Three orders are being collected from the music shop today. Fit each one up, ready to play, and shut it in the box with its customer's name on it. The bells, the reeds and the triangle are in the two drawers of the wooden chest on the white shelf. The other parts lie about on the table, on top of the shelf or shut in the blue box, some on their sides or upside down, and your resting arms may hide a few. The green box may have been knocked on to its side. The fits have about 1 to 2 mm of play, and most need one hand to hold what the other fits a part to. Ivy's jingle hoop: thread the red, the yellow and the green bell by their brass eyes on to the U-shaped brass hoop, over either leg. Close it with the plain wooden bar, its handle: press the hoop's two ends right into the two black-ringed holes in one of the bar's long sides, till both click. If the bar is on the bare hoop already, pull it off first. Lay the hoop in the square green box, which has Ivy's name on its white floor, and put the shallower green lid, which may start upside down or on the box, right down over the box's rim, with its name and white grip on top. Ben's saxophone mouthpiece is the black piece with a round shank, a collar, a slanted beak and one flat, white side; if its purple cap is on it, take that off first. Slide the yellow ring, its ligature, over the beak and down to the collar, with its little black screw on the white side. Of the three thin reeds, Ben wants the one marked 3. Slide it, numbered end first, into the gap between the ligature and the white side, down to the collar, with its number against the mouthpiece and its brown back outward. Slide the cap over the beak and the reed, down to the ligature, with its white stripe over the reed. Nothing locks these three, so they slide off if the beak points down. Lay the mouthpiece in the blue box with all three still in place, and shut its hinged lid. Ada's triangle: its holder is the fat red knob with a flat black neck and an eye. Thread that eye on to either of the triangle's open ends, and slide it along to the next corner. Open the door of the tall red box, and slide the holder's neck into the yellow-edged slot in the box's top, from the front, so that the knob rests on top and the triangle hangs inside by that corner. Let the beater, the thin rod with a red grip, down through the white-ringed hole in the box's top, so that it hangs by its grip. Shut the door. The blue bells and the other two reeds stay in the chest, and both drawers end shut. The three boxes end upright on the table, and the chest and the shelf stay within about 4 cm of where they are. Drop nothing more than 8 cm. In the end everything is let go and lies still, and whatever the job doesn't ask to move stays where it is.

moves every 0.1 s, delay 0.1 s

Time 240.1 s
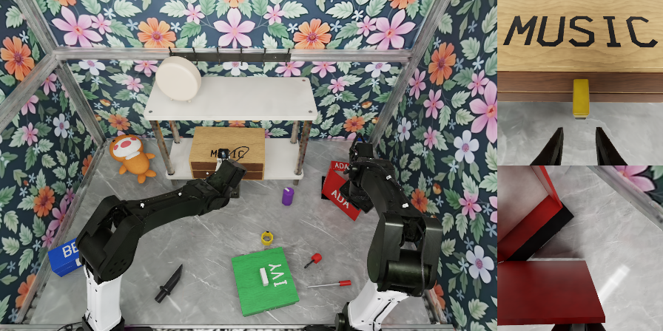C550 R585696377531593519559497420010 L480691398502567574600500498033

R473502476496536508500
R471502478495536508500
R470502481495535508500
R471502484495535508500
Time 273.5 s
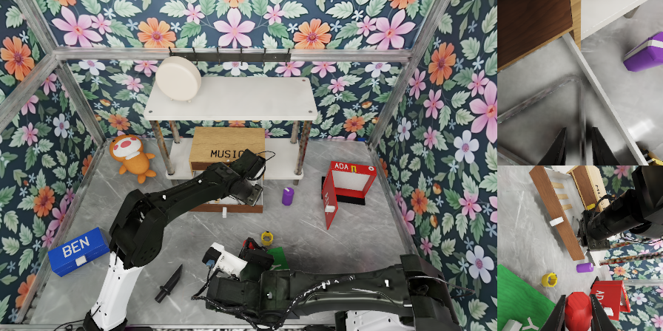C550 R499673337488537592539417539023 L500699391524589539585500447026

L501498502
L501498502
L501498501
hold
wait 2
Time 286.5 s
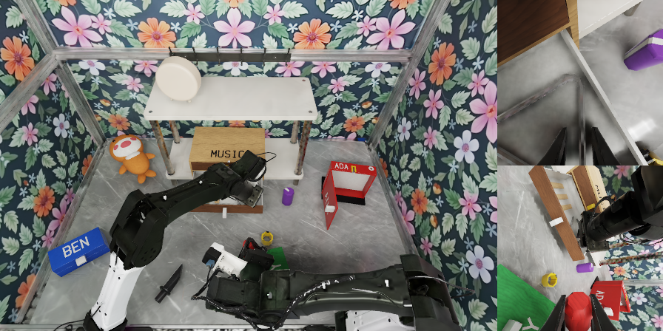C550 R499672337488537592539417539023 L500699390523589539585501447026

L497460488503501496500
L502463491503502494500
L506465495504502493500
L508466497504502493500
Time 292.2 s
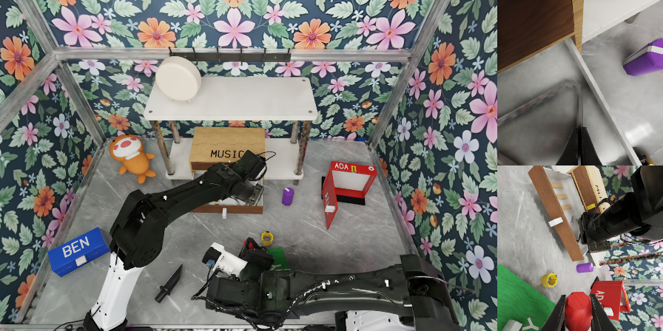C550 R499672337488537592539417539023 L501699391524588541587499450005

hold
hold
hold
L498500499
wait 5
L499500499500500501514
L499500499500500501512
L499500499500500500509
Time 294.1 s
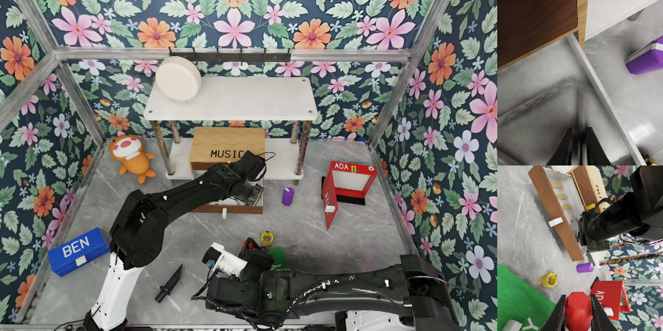C550 R499672337488537592539417539023 L501699391523588541587500450016

L501504500
L501504499
L501503499
L500504499
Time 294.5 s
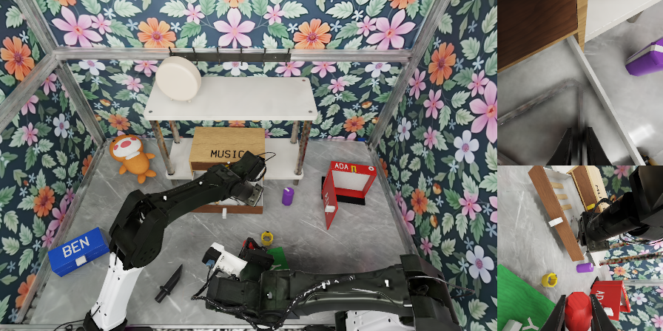C550 R499672337488537592539417539023 L501699391524588542587500450016

L500504499
L500504499
L500504499
L500503499
L500504498
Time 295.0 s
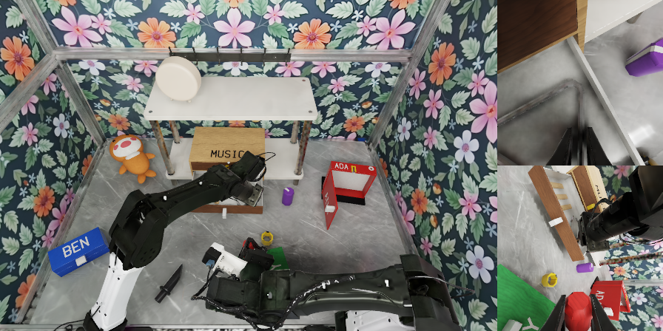C550 R499672337488537592539417539023 L501699391524588542587500450016

L500503498
L500503498
L500503499
L500503499
L500503499
L500503499
L500503499
L499503499
L499503499
L499503499
L499503499
L499503499
L499503499
L500503499
L499503499
L499502499
L499503499499500501493
L500502499499500501493
L500502499499500501490
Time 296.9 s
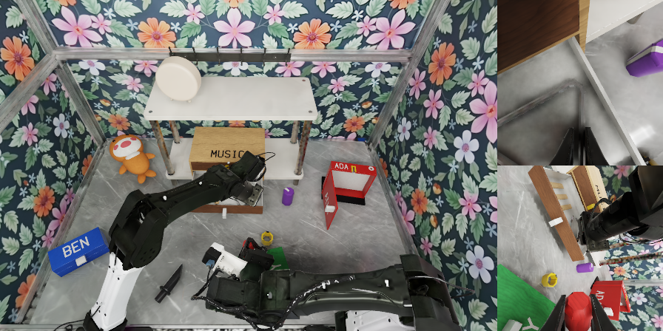C550 R499672337488537592539417539023 L500699392524587542587500451011

L500502499499501501492
L501502499499501500495
L501502498
L501502498
L501502498
L501502498
L501502499
L501502498
L501502498
L501502499
L501502499
L501502499
L498497496497500502496
L496492493496500503496
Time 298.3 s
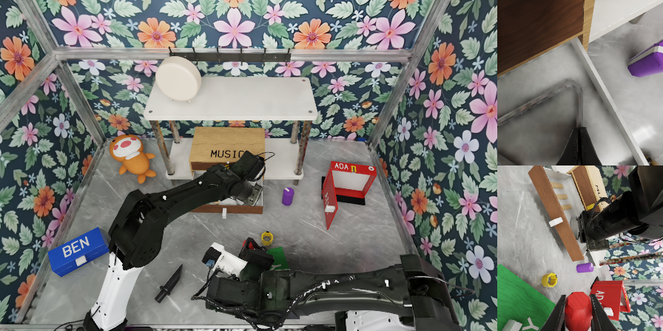C550 R499672337488537592539417539023 L500699392523588542587500451005

L496483494497500503496
L497475497
L501469504502499499496
L506465510506499497496
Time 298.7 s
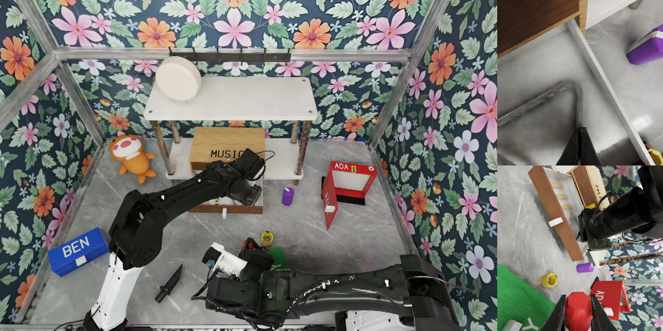C550 R499672337488537592539417539023 L499698388521591535586500450005

L507470512507499496496
L506477511507499497496
L505482510507499497496
L505482510507499497496
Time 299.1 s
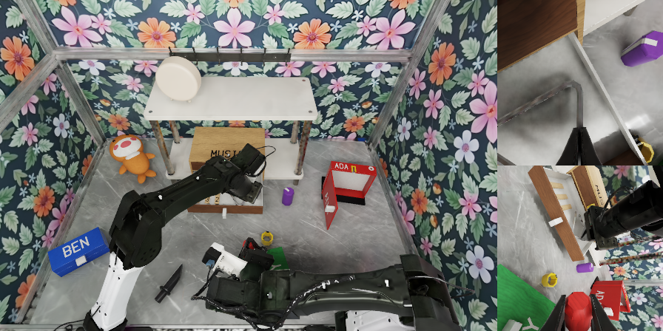C550 R499672337488537592539417539023 L499694389521591535586499449005

L505482511507499497496
L505482511507499497496
L505482511507499497496
L505483510507499497496
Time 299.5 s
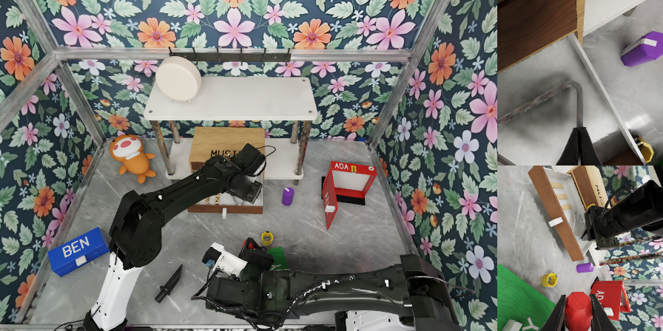C550 R499672337488537592539417539023 L499693389522591536586499449005

L504487508505499497496
L502490505504499498496
L502492503
L501493501
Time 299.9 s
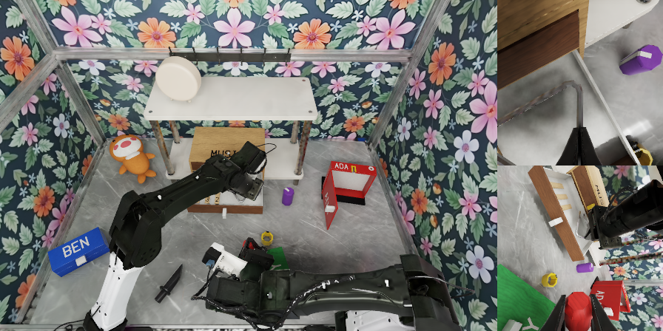C550 R499672337488537592539417539023 L500692391523589540587500450005

L501494500
L500495499
L500495499
L499495499
L499495499
L499496499
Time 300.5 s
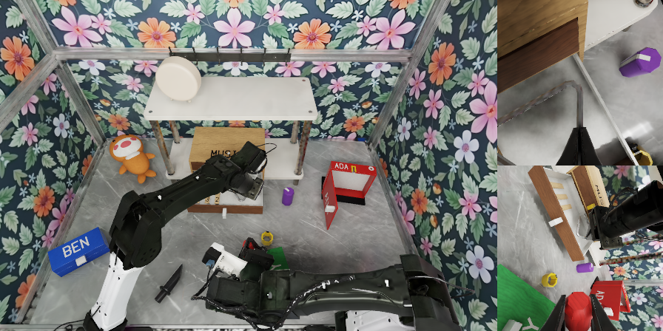C550 R499672337488537592539417539023 L501691391523588541587500450005

L499497499
hold
L499502499
L499503499
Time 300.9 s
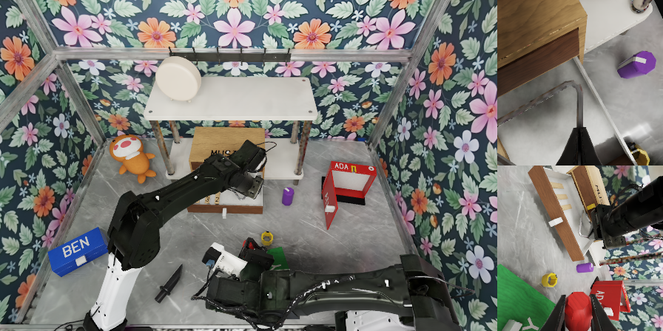C550 R499672337488537592539417539023 L501689391524588542587500450005

L500503499
L499503499
L499503499
R496504497501500501490 L496499494496500502496
R493508493502500501490 L493494489493500503496
R494507495 L498479484489497497496
R498503499503500499490 L506465482486495490496
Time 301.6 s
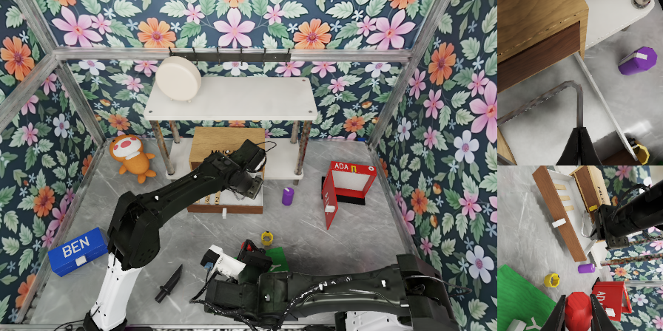C550 R498674336487538592539417540023 L500688390523589540587500450005

R505496505 L516469475478490481496
R509492508 L522480467471487474496
R510493507502501500490 L521497460463485474496
R509494506 L519502456459485476496
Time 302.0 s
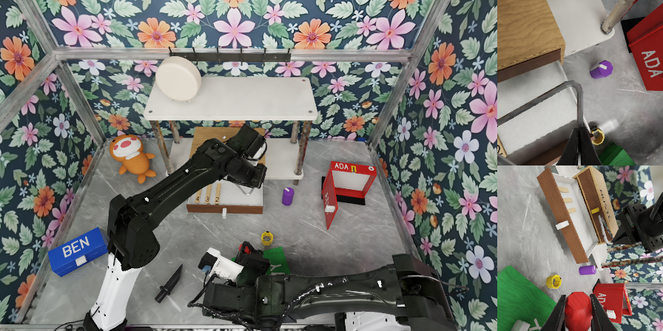C550 R497674336486537592538416539023 L505674385538587530588475460005

R506498504 L518498456458485478496
R505501503 L517494457458485479496
R505501503 L516490458457485480496
R506501503 L516488458456486482496
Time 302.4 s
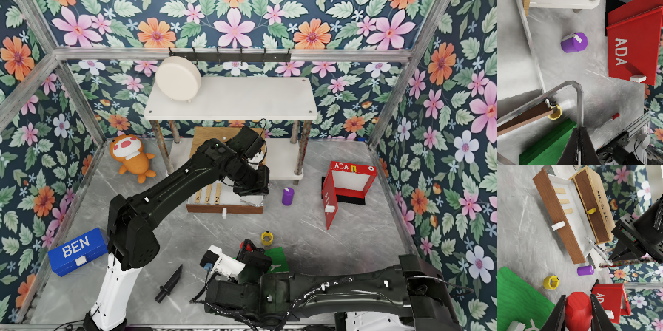C550 R498673336486536592539416539023 L511673375554584506584446488005

R505500502 L517487458455488484496
R503499502 L517487457453489485496
R501498501 L516488457452490488496
L516489457451492490496
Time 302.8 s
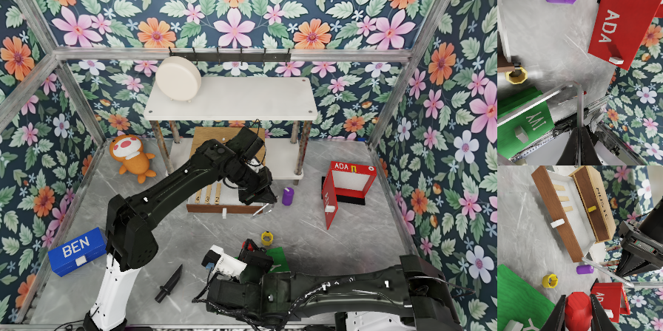C550 R499673337487536592538416539023 L516670366568572485573436522005

L516487461453493491496
L516489462455495493496
L514494466461497495496
L513495470467499496496
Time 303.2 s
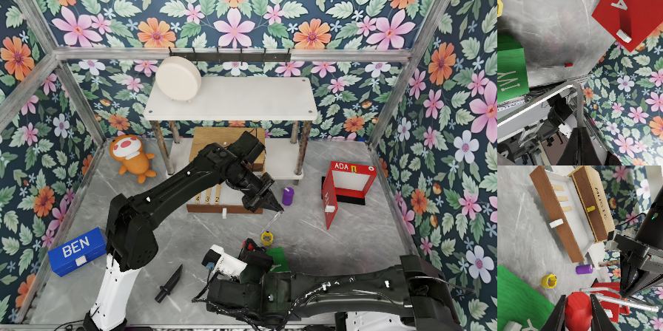C550 R499673337487536592538416538023 L520667358575557467565445552005

L508498478476501498496
L505500483483501498496
L502501488488502499496
L501503491490502499496
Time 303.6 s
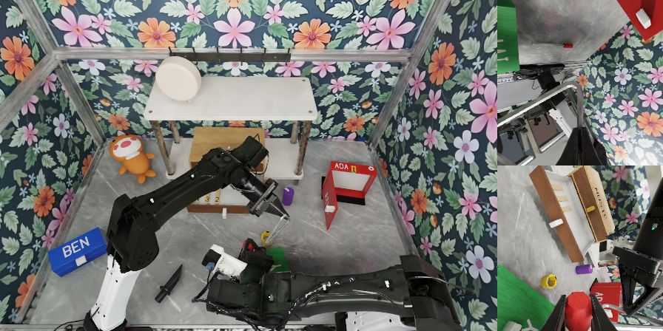C550 R499673337487536593538416538023 L523666353577550459563454563005

L500500492492502499496
L500501492493502499496
L500501492493502499496
L500501492493503499496
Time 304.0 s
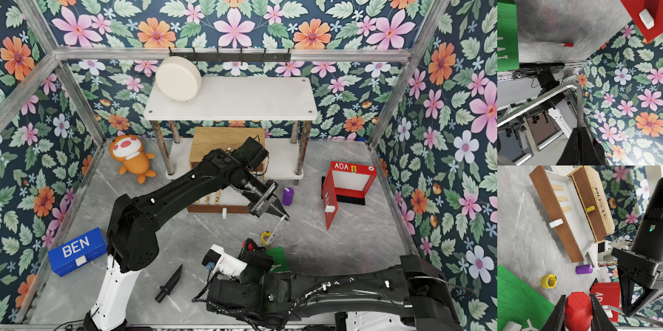C550 R499673337487536593538416538023 L523667353577549459563455564005

L500501493494502499496
L500503495495502500496
L499504497496501501496
L499505498497500502496
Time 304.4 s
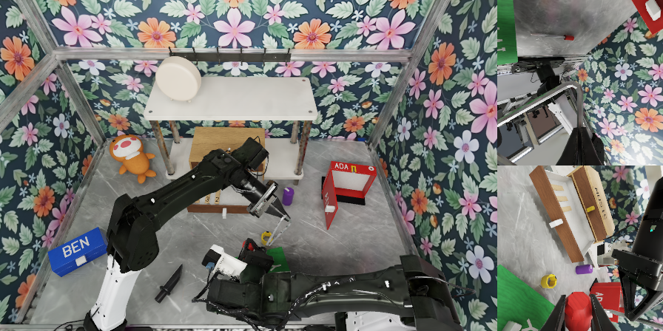C550 R499673337487536593538416538023 L523665352577545455563456564005

L500506499
L500506500
L500506501
L500506501
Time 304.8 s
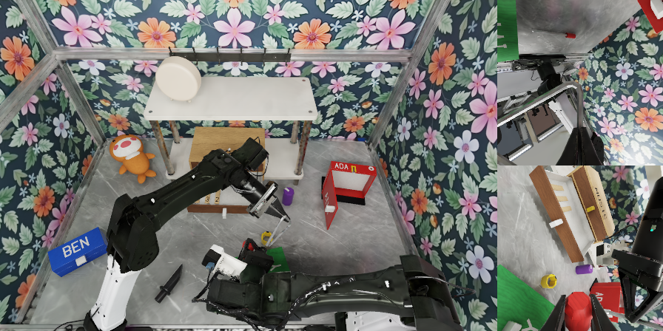C550 R499673337487536593538416538023 L523665351577545455563457565005

L500505501
L501505501
L501505501
L500504501
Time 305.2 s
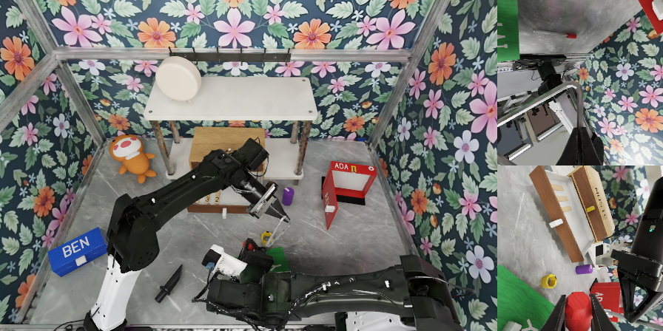C550 R499673337487536593538416538023 L523666351577545454563458565005

L500502501
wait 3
R502498500
R503496500500500499490
R504494500
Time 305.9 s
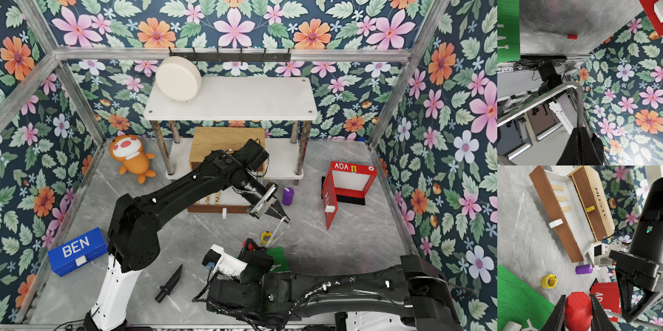C550 R499672337487536593539416538023 L523667351577545454563459565005

R504493500500500500490
R502494501
R501495501
R500497501
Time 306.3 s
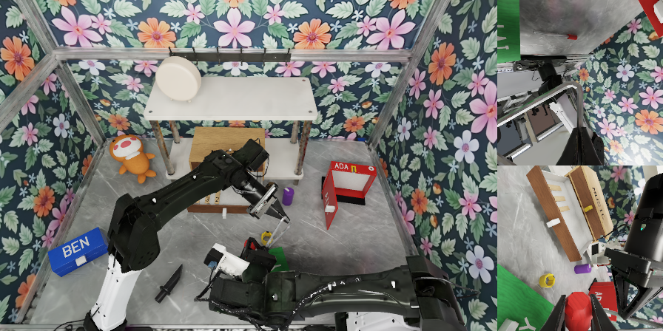C550 R500671337487535593540416538023 L523667351577545454563459565005

R499498500
R499498500
R499498500
R499498500
R499497500
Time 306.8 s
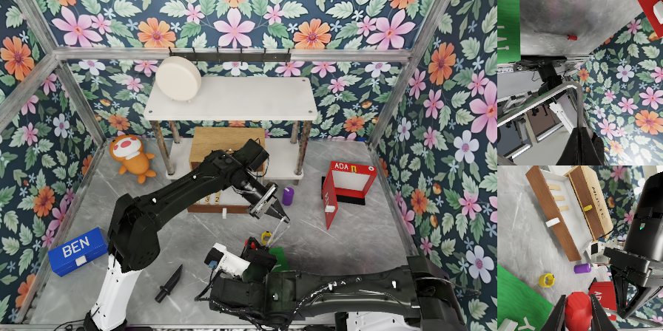C550 R500671337487535593539416538023 L523667351576546454563459565005

R498497500
R498497500
R498498500
hold
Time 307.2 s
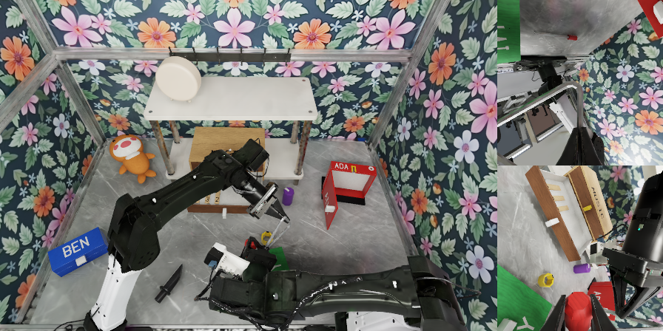C550 R500670337487535593539416538023 L523667351576546454563459565005

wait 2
R500499501
R500498501
R501497501
R501496501
R502496501
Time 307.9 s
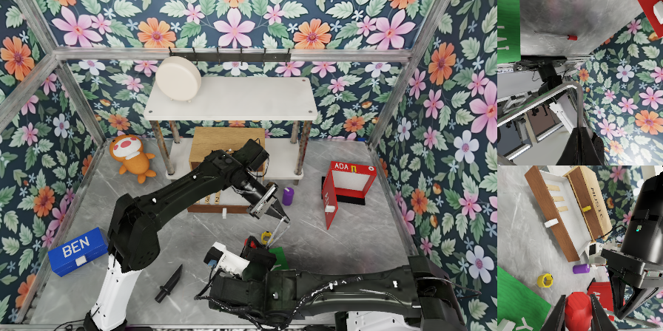C550 R500670337487535593539416537023 L523667351576546454563459565005

R502496502
R502496501
R501496501
R500497500
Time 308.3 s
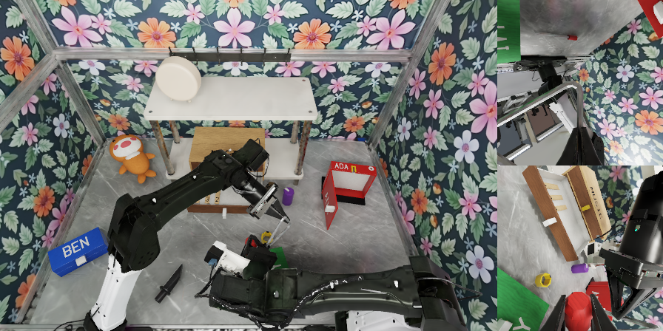C550 R501669338488535593538415537023 L523667351576546454563459565005

R500498500
R500498499
hold
hold
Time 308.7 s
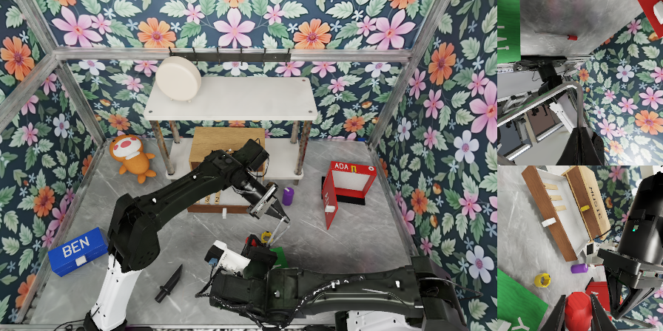C550 R501669338488535593538415537023 L523667351576546454563459566005

hold
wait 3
R500495502502499501490
R500491503504498501490
R504487506503498501490
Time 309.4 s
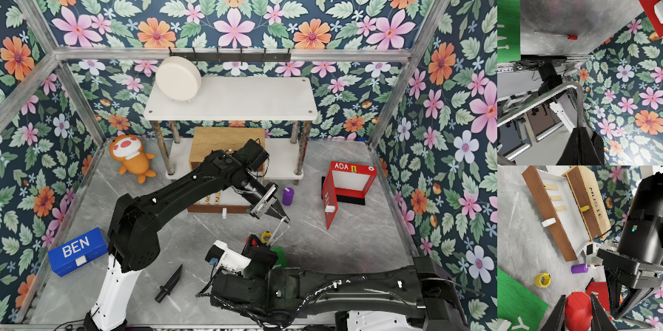C550 R501668338487535593538416537023 L523667351576545454563459566005

R507486508501498500490
R509485510 L500501502
R509485511499497499490 L500501502
R508483511499497499490
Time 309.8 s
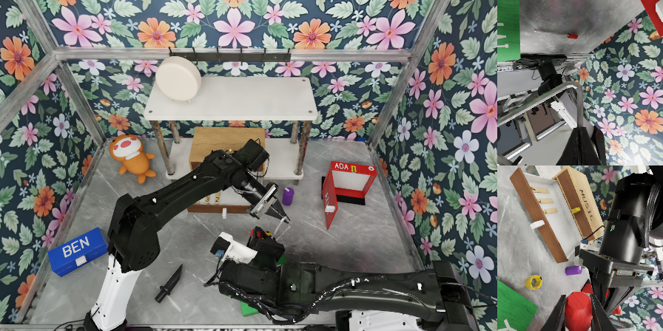C550 R504662341485534593540416537023 L523667351577545454563459566005

R508481511499498499490
R507483510497498500490
R506487508496498501490
R502494504491497504490
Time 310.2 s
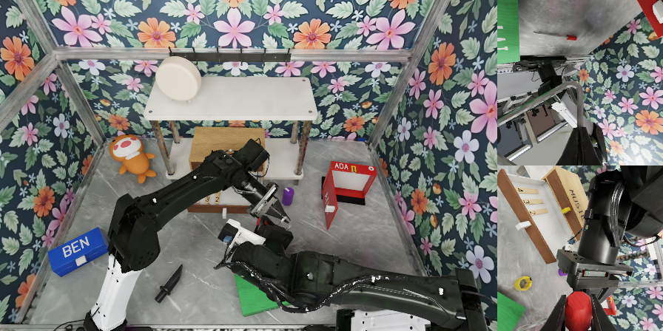C550 R508656345485535593543418538023 L523667351577546455563458565005

R499501500488496507490
R497502498484496510490
R496502497481495514490
R496501498479495516490
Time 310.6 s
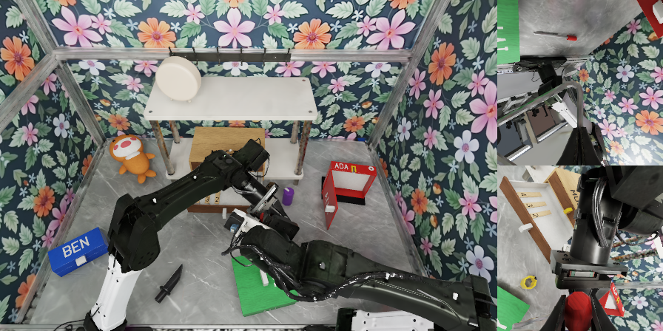C550 R510653346481543588548426547023 L523667351577546455563458565005

R496499498479495518490
R496499499481496517490
R496500499482496516490
R496500500485497513490
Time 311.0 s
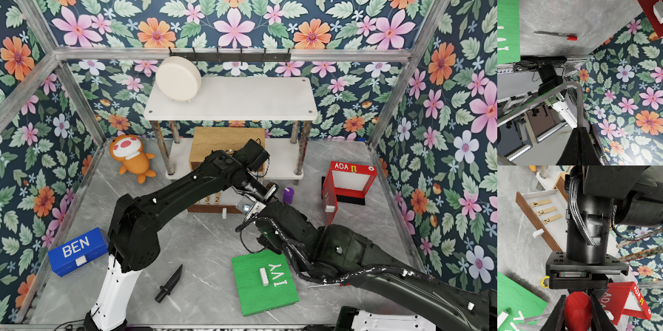C550 R511651348473554580559444558023 L523667351576546455564459565005

R497500501488498512490
R497500501492498508490
R498500502495499505490
R498499502497500503490
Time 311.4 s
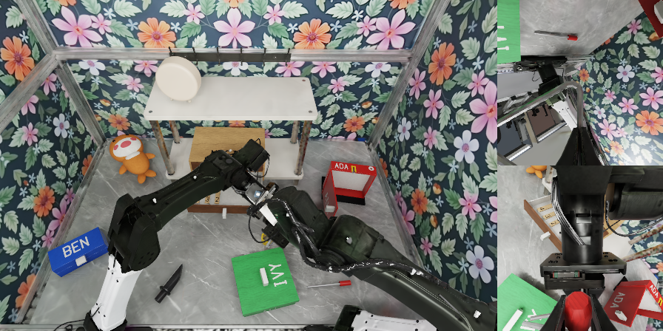C550 R512651349467559574565457563023 L523667351576546455564459565005

R497500502498500502490
R497500502
R497501502
R497501502
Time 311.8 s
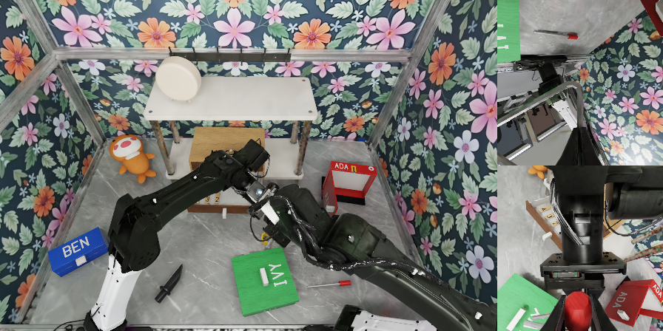C550 R513650349467559573565459563023 L523667351576545454564459565005

R497501502
R497501502
R497501502
R497500502
R497500501
R497500501
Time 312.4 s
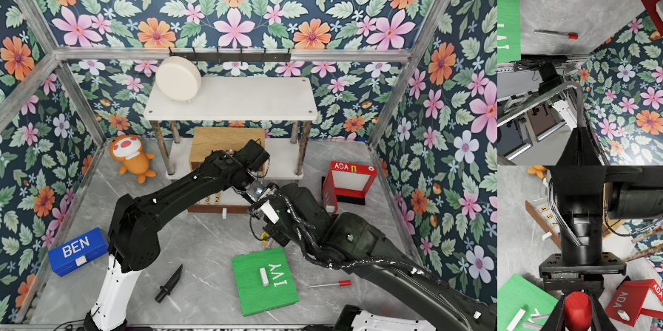C550 R512651349467560573566459563023 L523667351576546454564459565005

R498500500
R498500500
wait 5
R497499500
R496497500
R496496501
R497493502
R498493501
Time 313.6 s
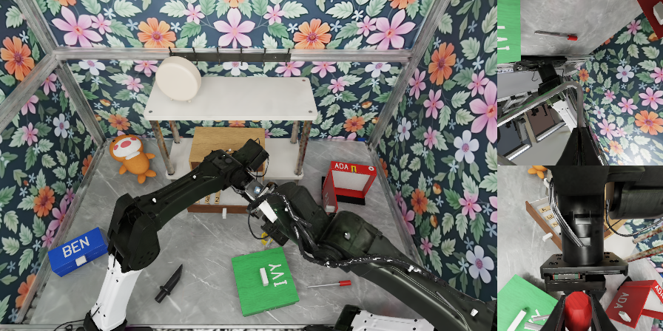C550 R512651350467560573566460564023 L523667352577546455563459566005

R499493500 L501500498
R499493500 L501500498
R499493500 L501500498
R499493500
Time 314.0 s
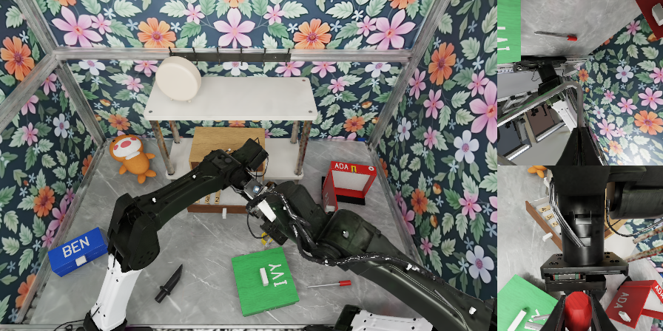C550 R511651350467561572566459564023 L523667352577546455563459566005

R499493500
R499494500
R500500500500500500490
hold
